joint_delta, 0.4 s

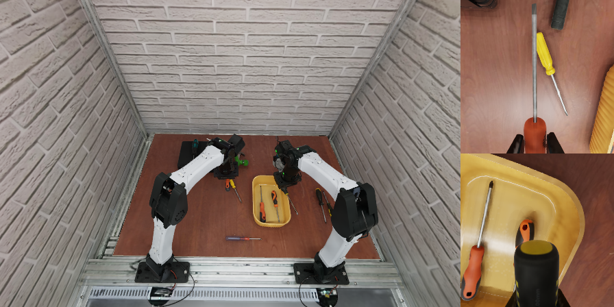R joints 20 101 84 -68 1 4, 325 -187 119, 7 1 -100, 28 -96 1, 26. L joints -36 116 108 -72 -3 -38, 352 60 140, 15 -6 -99, 3 -100 6, 17. Camera -123 53 891, 63 0 -77, 1 -100 1

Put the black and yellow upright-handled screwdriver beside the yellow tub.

R294450400576491429474 L323573602513454347483
